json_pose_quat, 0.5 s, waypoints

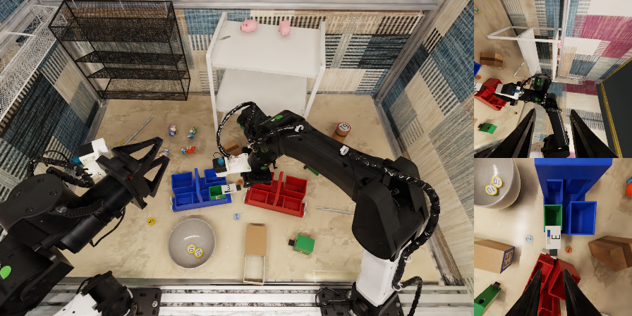R 307 -18 114, -6 33 -94, 99 17 -1, 32. L 235 147 371, 83 -54 -12, 12 -3 99, 47. Camera -2 0 744, 52 1 -86, 0 -100 -1
{"right": {"position": [0.307, -0.018, 0.114], "rotation": [0.133, -0.637, -0.752, -0.109], "gripper": 0.032}, "left": {"position": [0.235, 0.147, 0.371], "rotation": [0.590, 0.650, 0.371, 0.305], "gripper": 0.047}}

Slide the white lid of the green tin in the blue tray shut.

{"right": {"position": [0.311, -0.010, 0.096], "rotation": [0.126, -0.632, -0.756, -0.117]}, "left": {"rotation": [0.590, 0.649, 0.371, 0.305]}}
